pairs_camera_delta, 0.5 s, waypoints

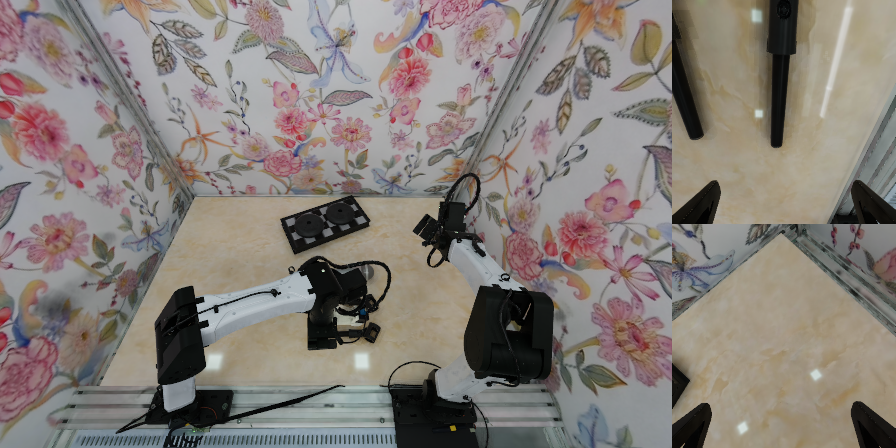R 321 35 823, 20 -4 98, 79 59 -14, 94. L -40 275 677, -6 66 75, 7 75 -65, 94. Camera 796, 0 -64 -77

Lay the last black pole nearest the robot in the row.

R: position x=+1 y=+0 z=+0 rotation rx=+0.1 ry=-0.2 rz=+0.1 grip=+1 | L: position x=-74 y=-21 z=-22 rotation rx=+0.9 ry=-0.3 rz=-3.7 grip=+1
